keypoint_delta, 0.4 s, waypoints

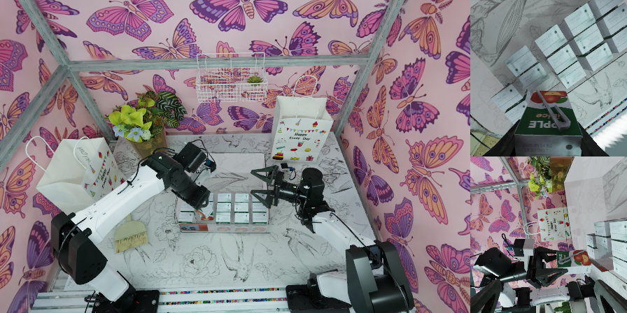R 59 682 435, -93 9 36, 3 99 -17, 92. L -121 720 393, 25 96 14, 79 -12 -60, 50. Camera 919, -1 78 62, 100 1 0

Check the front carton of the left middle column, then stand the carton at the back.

R500501500499501501499500499 L489500509549459472648437507
